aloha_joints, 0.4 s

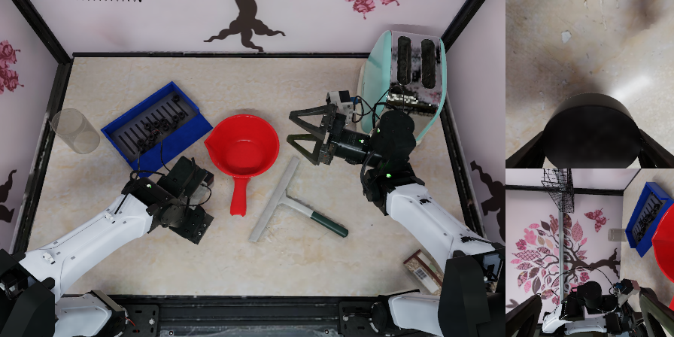R joints 11 85 44 35 -59 84, 349 -95 262, 36 93 -5, 2 -6 -100, 92. L joints -35 86 52 -47 1 -3, 219 139 62, 12 -10 -99, -54 -84 2, 83. Camera -1 -4 875, 40 -1 -92, -1 -100 0
[-0.617, 1.504, 0.909, -0.824, 0.021, -0.045, 0.89, 0.189, 1.479, 0.766, 0.617, -1.032, 1.461, 0.99]

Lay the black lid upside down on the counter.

[-0.620, 1.577, 0.802, -0.728, 0.013, -0.030, 0.45, 0.189, 1.479, 0.766, 0.614, -1.032, 1.462, 1.00]
